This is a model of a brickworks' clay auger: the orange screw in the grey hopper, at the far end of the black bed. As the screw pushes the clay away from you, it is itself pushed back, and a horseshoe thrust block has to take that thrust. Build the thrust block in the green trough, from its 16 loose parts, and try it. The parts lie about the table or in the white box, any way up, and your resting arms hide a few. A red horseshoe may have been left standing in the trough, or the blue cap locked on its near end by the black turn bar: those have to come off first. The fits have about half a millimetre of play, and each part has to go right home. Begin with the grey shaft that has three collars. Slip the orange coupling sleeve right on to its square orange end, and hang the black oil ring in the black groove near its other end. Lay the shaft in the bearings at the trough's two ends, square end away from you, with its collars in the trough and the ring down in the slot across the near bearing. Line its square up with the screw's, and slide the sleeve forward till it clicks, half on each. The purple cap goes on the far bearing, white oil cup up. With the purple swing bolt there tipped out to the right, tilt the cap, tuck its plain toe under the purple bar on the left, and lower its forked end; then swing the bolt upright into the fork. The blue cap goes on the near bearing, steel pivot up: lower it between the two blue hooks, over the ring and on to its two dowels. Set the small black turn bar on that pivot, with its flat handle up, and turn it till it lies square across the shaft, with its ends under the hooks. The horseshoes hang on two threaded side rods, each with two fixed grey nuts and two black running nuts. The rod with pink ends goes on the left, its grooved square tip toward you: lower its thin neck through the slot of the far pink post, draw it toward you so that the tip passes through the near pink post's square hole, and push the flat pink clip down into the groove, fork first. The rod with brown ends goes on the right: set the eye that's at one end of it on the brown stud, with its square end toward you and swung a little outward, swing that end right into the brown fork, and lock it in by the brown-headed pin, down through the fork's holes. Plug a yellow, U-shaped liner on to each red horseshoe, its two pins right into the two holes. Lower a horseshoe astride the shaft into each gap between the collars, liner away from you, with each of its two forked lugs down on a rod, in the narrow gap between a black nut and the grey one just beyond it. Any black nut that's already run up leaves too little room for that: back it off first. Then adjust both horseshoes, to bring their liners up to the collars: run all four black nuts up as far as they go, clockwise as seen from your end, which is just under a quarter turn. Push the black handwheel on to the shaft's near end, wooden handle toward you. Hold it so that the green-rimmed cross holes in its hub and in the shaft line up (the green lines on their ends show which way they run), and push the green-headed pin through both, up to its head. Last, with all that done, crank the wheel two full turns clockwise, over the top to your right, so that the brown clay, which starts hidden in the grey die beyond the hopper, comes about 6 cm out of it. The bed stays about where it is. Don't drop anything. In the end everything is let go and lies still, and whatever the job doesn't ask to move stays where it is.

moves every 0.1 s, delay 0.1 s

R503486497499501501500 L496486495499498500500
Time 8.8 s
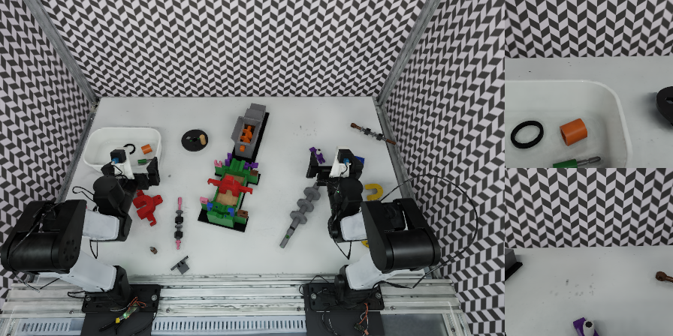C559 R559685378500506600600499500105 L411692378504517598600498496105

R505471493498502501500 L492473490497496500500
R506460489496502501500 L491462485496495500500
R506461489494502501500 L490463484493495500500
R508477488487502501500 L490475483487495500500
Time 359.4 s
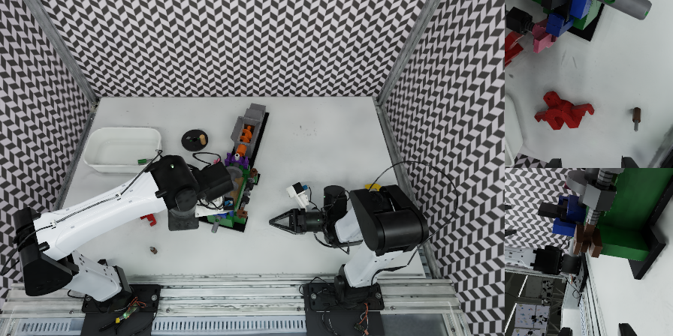C559 R511703328401512502512596526025 L453677323478595523504525403035

L463528478490521521500
L472521483492516516500
L473520484491515516500
L473520485491513516500
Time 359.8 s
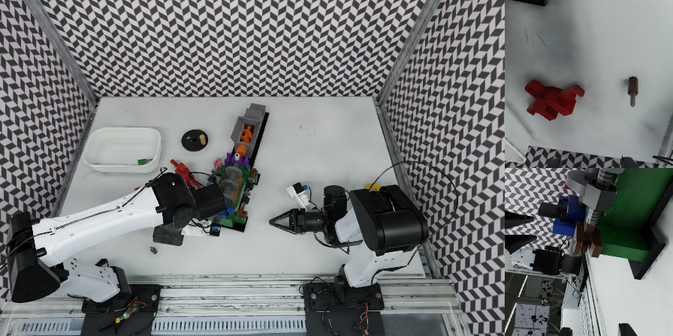C559 R511703328401512502512596526025 L444683318467592522484517403035

L471521483491512516500
L477521486492510513500
L483519489493508510500
L487519492493506508500
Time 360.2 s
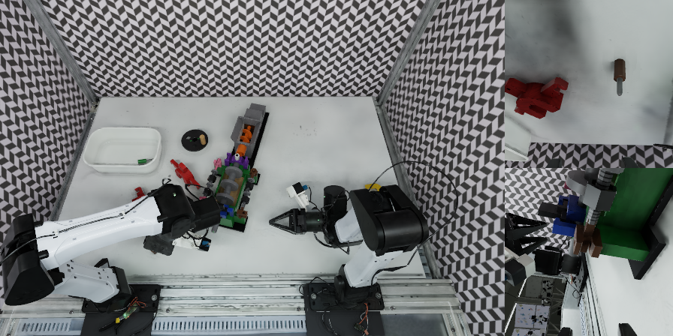C559 R511703328401512502512596526025 L437690314458589520473509404035

L489517492494505507500
L490515492494504506500
L490513493495503506500
L490512493495503505500
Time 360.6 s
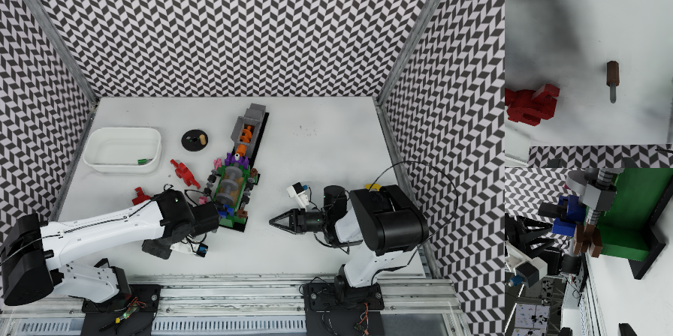C559 R511703328401512502512596526025 L435693314457588519470506405035

L490512493495502505500
L490512492494502506500
L491510493495502506500
L492508493495502505500
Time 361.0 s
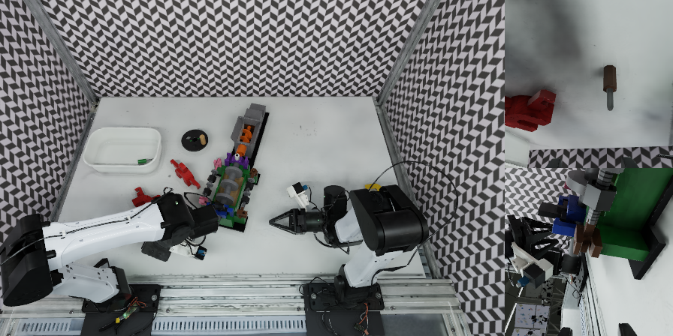C559 R511703328401512502512596526025 L435695313457588519469505405035

L492506493495501505500
L492505493495501505500
L491505493495501505500
L491505493495501505500
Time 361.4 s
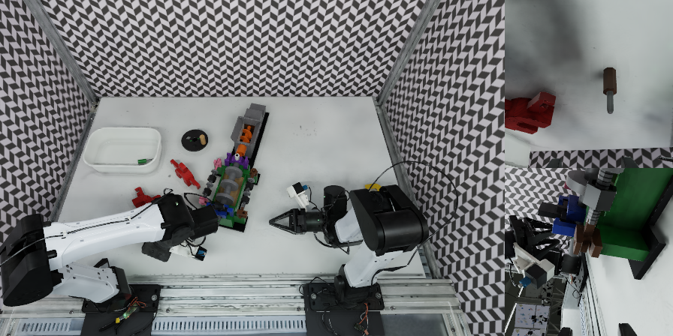C559 R511703328401512502512596526025 L434696313456588519468505405035

L493504494496501505500
L495502495496500504500
L496501496497500503500
L496501496497499503500
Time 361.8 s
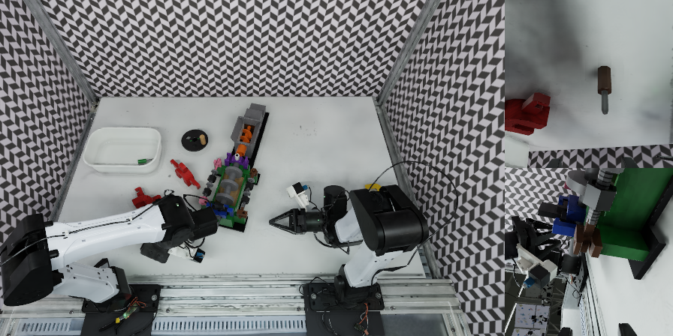C559 R511703328401512502512596526025 L433697312454587518467502406035

L497501497
L498500498
hold
hold
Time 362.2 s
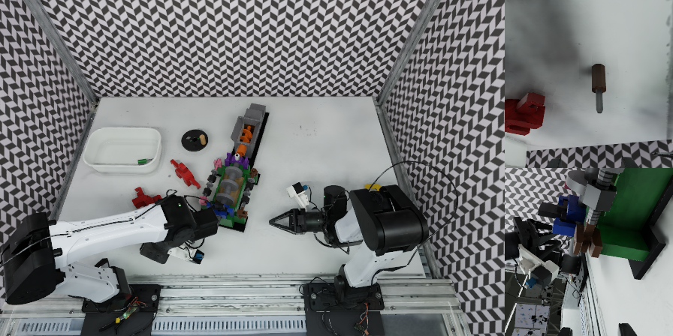C559 R511703328401512502512596526025 L432697312453586517467500406035

hold
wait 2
L496511501501499500496
L492522502
L491530503
